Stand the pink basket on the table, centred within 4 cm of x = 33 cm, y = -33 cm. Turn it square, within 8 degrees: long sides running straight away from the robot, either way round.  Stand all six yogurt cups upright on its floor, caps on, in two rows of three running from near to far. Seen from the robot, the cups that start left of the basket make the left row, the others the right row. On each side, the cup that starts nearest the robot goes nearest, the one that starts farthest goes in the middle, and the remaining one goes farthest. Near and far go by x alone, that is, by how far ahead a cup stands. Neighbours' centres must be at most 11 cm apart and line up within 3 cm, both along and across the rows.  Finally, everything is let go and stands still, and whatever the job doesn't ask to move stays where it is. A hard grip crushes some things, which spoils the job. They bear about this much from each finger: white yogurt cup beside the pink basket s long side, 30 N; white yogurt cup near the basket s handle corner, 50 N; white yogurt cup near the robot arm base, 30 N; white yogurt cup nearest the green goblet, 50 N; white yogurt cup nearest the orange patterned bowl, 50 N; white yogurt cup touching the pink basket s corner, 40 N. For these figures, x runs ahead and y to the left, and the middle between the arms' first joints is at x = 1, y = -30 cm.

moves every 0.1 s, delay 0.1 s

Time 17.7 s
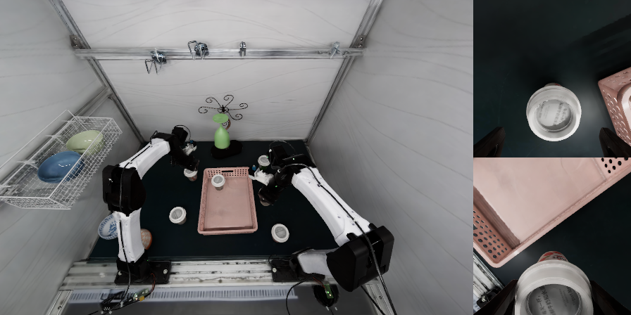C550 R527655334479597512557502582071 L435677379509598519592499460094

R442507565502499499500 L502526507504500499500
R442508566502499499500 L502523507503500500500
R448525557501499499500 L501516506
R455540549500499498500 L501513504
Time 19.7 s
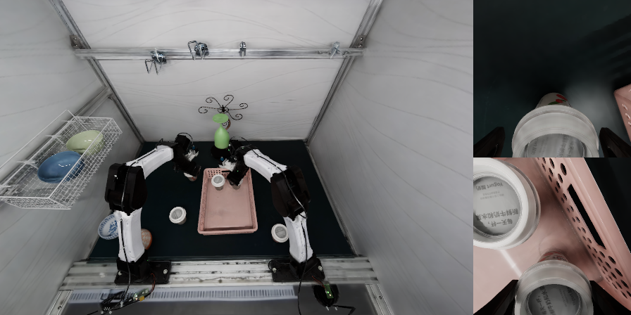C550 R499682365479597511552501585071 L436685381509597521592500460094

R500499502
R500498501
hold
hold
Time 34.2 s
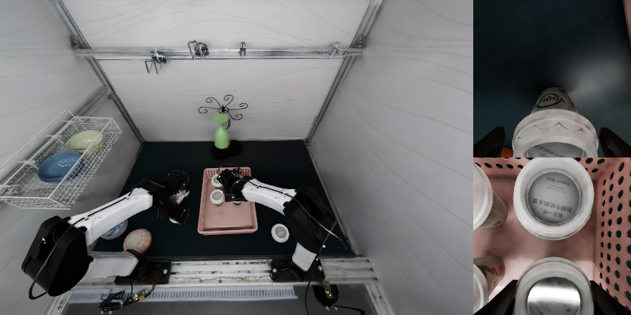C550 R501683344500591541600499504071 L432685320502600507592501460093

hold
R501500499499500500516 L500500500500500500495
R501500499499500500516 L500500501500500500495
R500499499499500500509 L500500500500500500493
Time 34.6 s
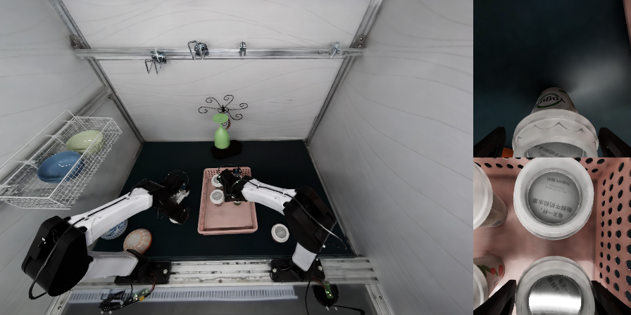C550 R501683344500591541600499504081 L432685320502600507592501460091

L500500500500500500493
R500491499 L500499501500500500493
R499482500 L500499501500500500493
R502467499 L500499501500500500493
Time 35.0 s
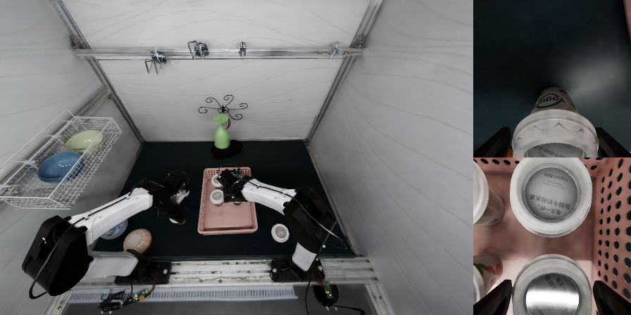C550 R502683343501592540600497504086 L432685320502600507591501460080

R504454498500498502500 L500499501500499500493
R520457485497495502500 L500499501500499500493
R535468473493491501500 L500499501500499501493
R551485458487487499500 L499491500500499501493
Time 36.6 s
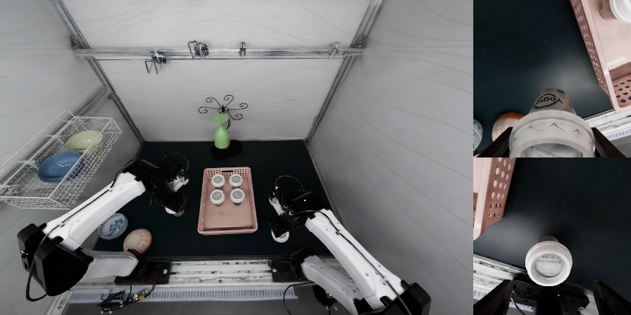C550 R547669301500600510592496538086 L436659320503600505591500457071

R497502493497497503500 L499495499
R497502494497498503500 L499495500
R497502494497498503500 L499496500
R497501495498499503500 L499497500
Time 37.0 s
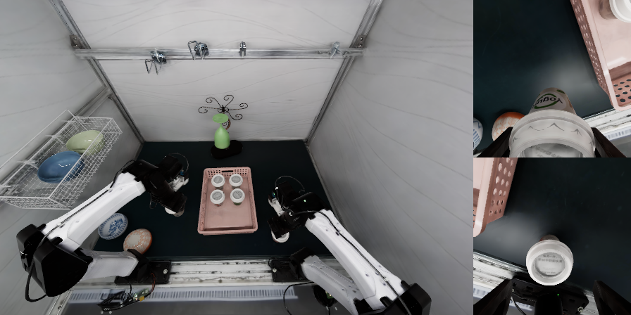C550 R546669301499600509592497540086 L436659320503600505591500458071

R498501496
R499500498
hold
hold
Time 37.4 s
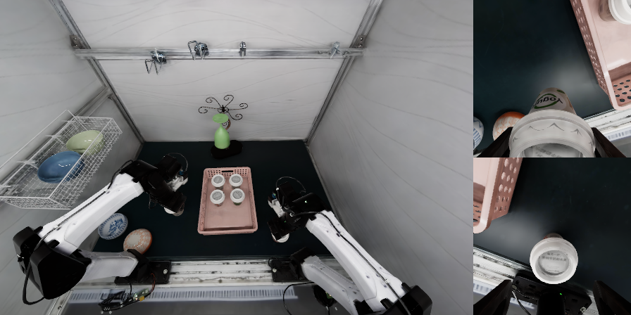C550 R546669300497600507591500541086 L436658320503600507591500458071

hold
hold
R501506501500500499509 L508499500
R502513501500500499509 L515497500500502500500
R502526501500500499505 L540497499500505500500
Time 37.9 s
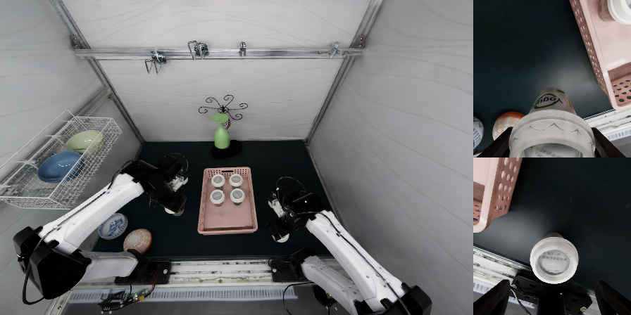C550 R546670299497600506591500541092 L437658319503600507591501457071

R501535503 L561501499499506500500
R499533506503500501500 L578506498498507501500
R497527510505500501500 L583508498498506501500
R495515513506500502500 L572520500499504500500
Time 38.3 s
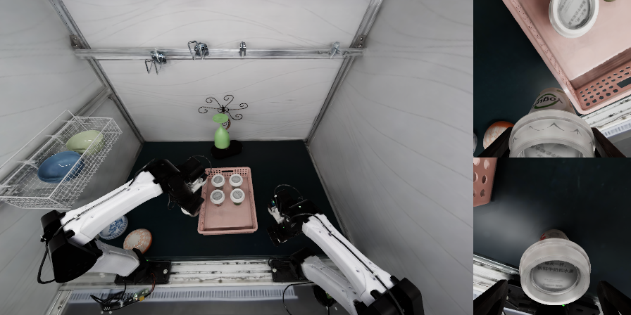C550 R548681296499600502591500540094 L457656318504600507584501446071

R495509512505500502500 L561532502500502500500
R497503510504500501500 L537547502
R497502507503500501500 L524555505500499501500
R498501505 L512555507
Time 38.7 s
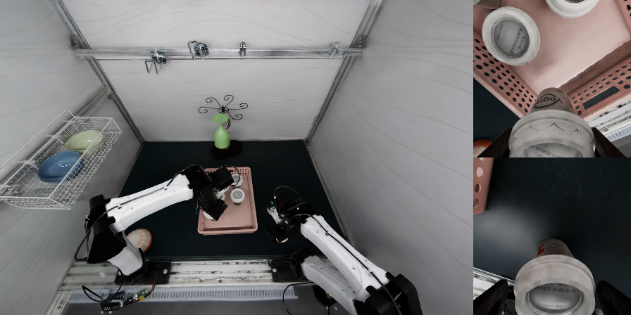C550 R547684298498600505591500540094 L477667316504600506581500441071

R499501504 L506553506
R499500503 L505544507
R499501503 L505535506
R499501503 L504525506
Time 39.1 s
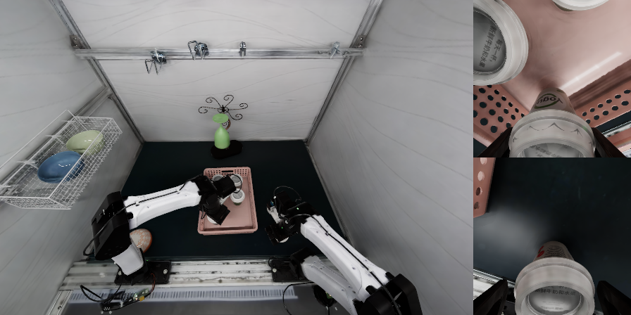C550 R547684299497600506591500540094 L477678316503600506581501442071

R500500502 L502519504
L500516503
L497515501
L496515500
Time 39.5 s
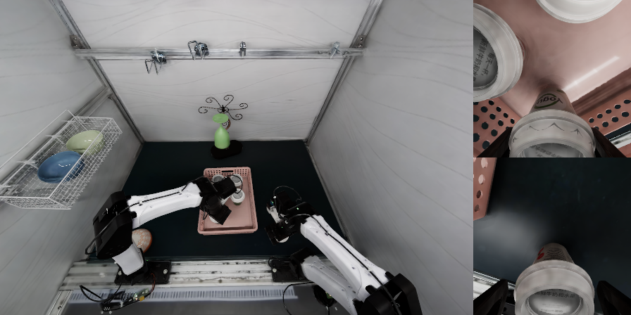C550 R546684299497600506591500540094 L479680318506600508582500442071

L495515499498499503500
L495514500498499503500
L496512499
L498507500
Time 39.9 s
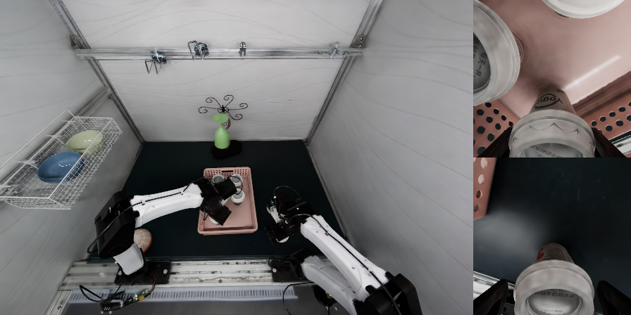C550 R546684299497600506591500540094 L478683317503600506582501442071

L500502500
hold
hold
hold
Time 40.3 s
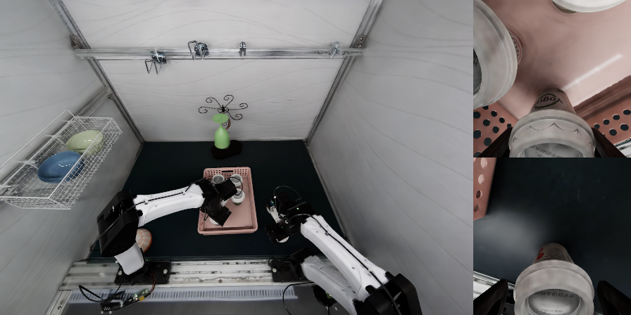C550 R546684299497600506591500540094 L478684317503600506582501442071

hold
R500500500500500500495 L499500500500500500515
R500500500500500500495 L499500500500500500515
R500500500500500500493 L499499500500500500509
R499500500500500500493
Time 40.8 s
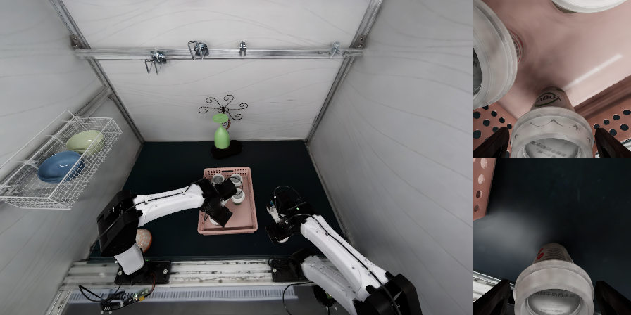C550 R546684299497600506591500540089 L478684317503600506582501442085

R500500500500500500493 L499490500
R500500500500500500493 L499481500
R500500500500500500493 L492458499501500499500
R500500500500500500493 L487437500503499498500
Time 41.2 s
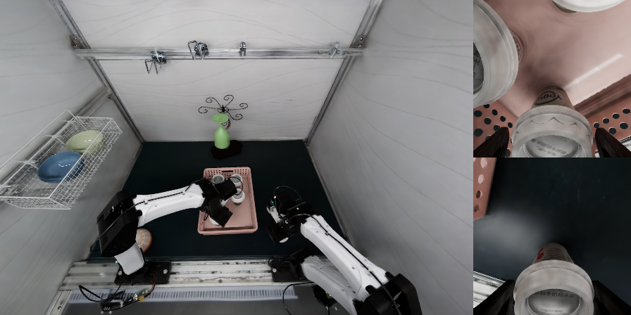C550 R546684299497600506591500540079 L478682317503600506582501442085

R500500500500500500493 L460435498507498494500
R500500500500500500493 L435443496511497493500
R500491500500500500493 L413466492512497493500
R500483500500500500495 L409484491512498494500
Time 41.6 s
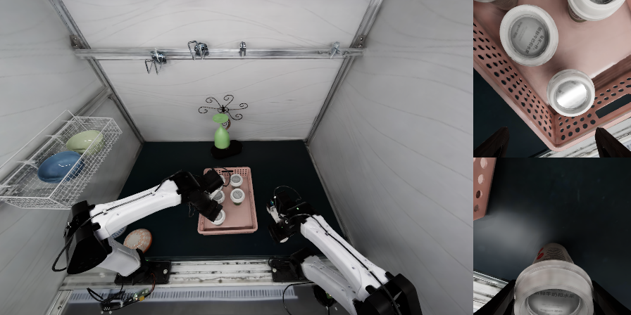C550 R546684299497600506591500540072 L461664317510598516585499448085

R494457503501499500495 L426495494511500495500
R489435506501498500507 L444496499511502495500
R490430504 L471495502509505495500
R496439497 L487496503507506496500
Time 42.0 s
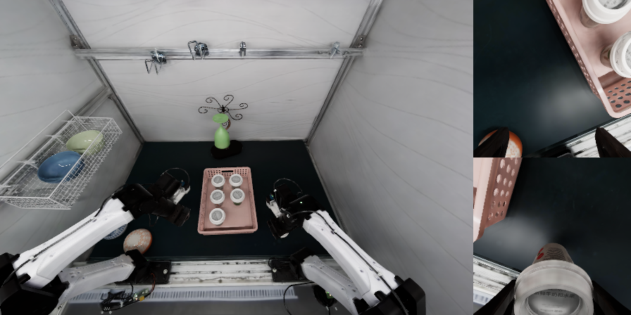C550 R544670303495599510591500542072 L438663314512596525588501453085

R504464489495501498500 L500497502504507496500
R506481486494501497500 L504497502503506497500
R505493488495501497500 L505496502502504497500
R503495493497501498500 L505496502502503496500
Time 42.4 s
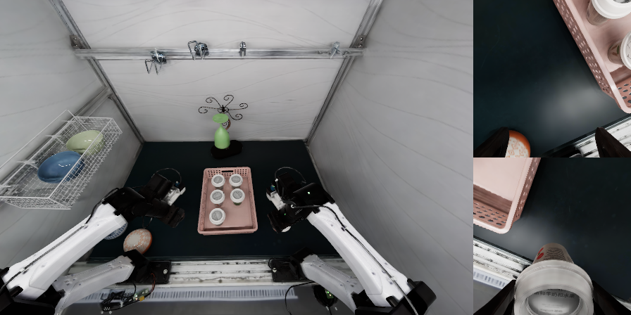C550 R544659301497600507590500543072 L435664315513595527587502450085

R501495497 L505496502502502496500
R500495500 L505496502502502496500
R499495501 L504496502502502497500
R499495501 L503497501
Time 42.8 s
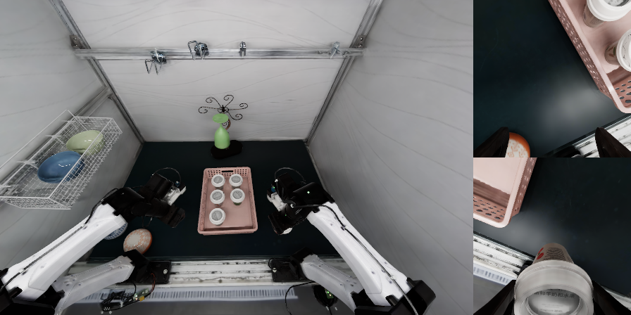C550 R544658301497600506591500542072 L436663315515595528586501449085

R499496501 L501499501
R500498500
hold
hold
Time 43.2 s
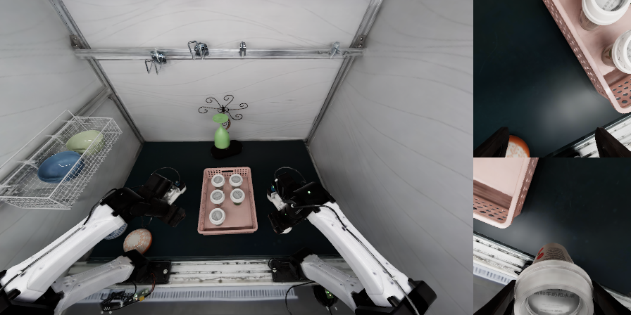C550 R543657301497600507591500542072 L437662315517594528586500448085

hold
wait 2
R495497503
R489495505500498501500
R469496513500495501500
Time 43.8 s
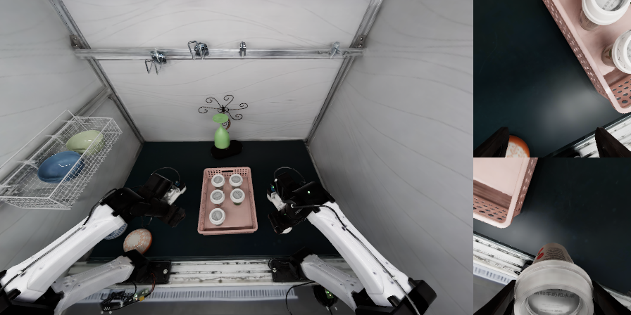C550 R543657301497600507591500542072 L437663315517594528586500448085

R451499520500492500500
R434500527500490501500
R426501534502491502500
R427504534503492503500
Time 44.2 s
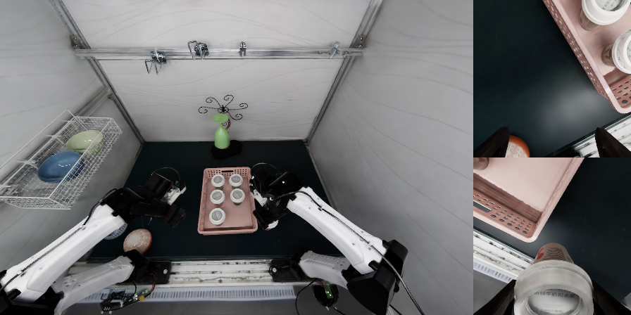C550 R527656306499600503584499554072 L437663315517594528586500448085

R430508532503492503500
R446524525503494503500
R458538520502495502500
R476546513502497502500
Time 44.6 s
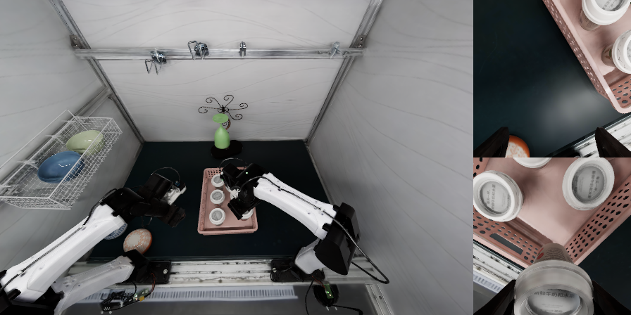C550 R505662316497600505578500562072 L437663315517594528586500448085

R487551508
R494548505
R494541505
R494531506502500503500
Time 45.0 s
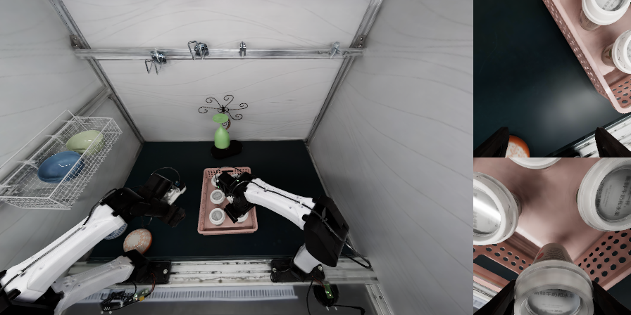C550 R503675317498600504577499563072 L437663315517594528586500448085

R495525505
R496518504
R498514502
R500511501
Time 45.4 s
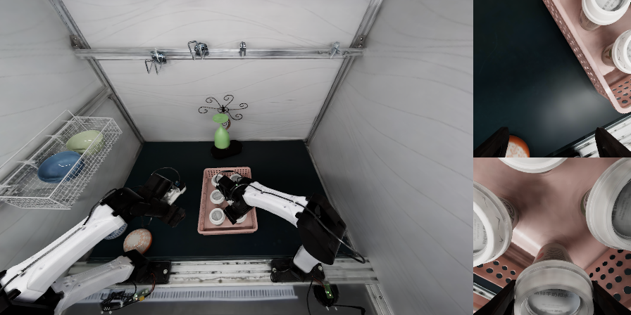C550 R502680318496600506577500563072 L437663315517594528586500448085

R502510499
R503509498
R503509498
R503509498
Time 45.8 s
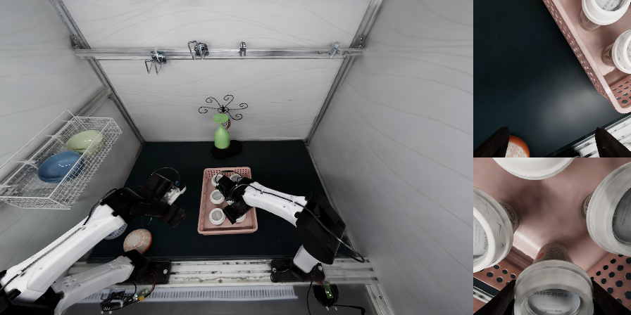C550 R501681318495600506577500563072 L437663315517594528586500448085

R503507498
R502505499
hold
hold
